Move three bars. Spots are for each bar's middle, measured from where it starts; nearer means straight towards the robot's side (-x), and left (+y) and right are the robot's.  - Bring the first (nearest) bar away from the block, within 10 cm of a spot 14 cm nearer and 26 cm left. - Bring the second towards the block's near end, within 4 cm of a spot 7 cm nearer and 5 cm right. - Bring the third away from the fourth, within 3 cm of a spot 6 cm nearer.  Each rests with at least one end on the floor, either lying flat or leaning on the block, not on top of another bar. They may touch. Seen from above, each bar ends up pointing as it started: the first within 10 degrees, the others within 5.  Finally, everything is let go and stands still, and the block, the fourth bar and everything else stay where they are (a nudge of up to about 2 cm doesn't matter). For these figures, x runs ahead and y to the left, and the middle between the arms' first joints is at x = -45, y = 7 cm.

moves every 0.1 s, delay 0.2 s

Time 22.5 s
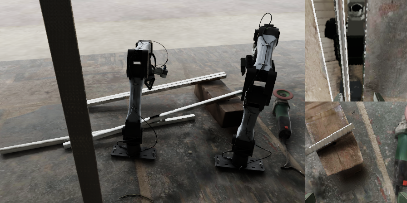C533 R615642514509589545599499484092 L495691574512599502518500402036

L496501501
L496501501
L497501501
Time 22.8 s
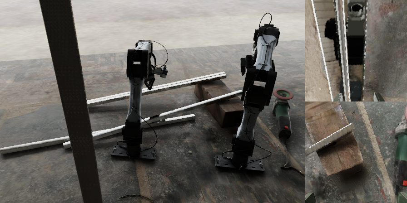C533 R615642514509589545599499484092 L495691574512599502518500402036

L498501500
hold
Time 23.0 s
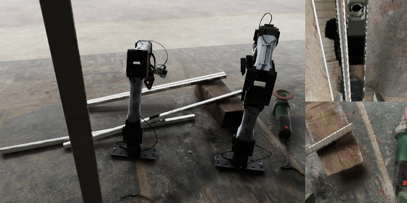C533 R615642514509589545599499484092 L494691574512599502518500402036

hold
hold
